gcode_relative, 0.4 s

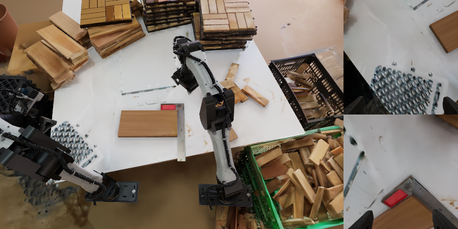R 447 -61 127, 5 6 -100, -68 -73 -8, 70. L 225 464 236, 52 -27 -81, -46 -89 0, 94. Camera -92 -32 871, 47 3 -88, 3 -100 -2

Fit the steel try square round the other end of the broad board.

T1 G91 G1 X-0.3 Y0.7 Z-0.8 A0.1 B0.3 C0.0 S70.2
T2 G91 G1 X0.0 Y0.0 Z0.0 A0.0 B0.0 C0.0 S94.0
